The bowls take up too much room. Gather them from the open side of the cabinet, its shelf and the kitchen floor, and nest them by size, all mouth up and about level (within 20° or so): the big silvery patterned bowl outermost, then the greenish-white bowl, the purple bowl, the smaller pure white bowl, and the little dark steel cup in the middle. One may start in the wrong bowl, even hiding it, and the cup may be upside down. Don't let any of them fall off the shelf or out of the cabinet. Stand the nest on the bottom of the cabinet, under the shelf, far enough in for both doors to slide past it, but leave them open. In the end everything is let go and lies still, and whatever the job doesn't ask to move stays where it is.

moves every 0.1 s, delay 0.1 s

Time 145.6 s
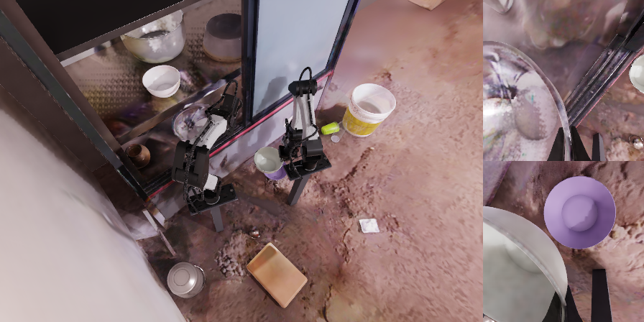C560 R556822439471596494596529500003 L476730429480582553593533484007

hold
L501507504501500501494
L501514507
L501523506
L501535502
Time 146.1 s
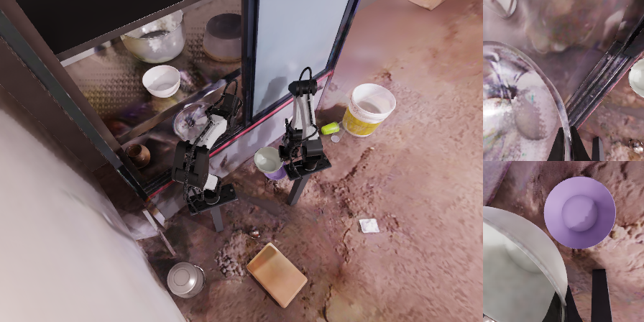C560 R556822439471596494596529500003 L476729431480581556593533485007

L498541494495500503494
L497539489493500504494
L497527491495500503494
L498520493496500503494
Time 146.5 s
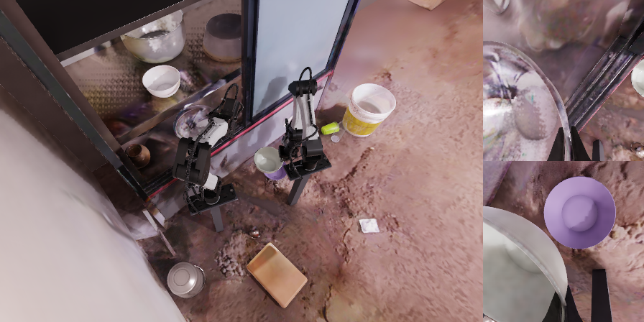C560 R556822439471596494596529500003 L476736431480581555593533485007

L497517494496499502530
L497518493496499503530
R501495497499500497498 L498509487494499502522
R501490493498500495498 L501502481492500500500
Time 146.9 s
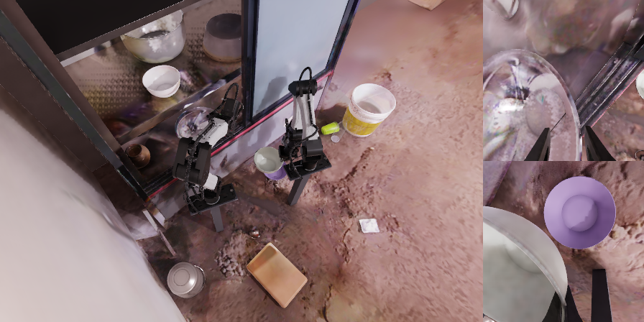C560 R556822439471596494596529500003 L475735433477578558592536488035

R499480484495501493498 L501499474489500500500
R497474473491501491498 L500493470489498500500
R498476470489502491498 L500495470489498500500
R495468465488502490498 L501492466488497500500
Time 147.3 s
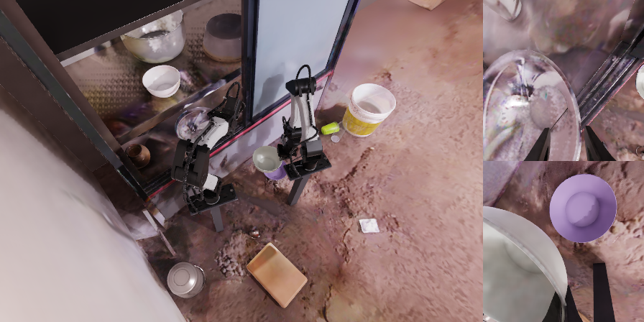C560 R553814436474596493597526502003 L476731431476578558592538487035

R492460463488501489498 L502488463487497500500
R489450461489499489498 L501475463490496498500
R489447463490499488498 L498466463492494497500
R489446469492500488498 L488461465495489492500
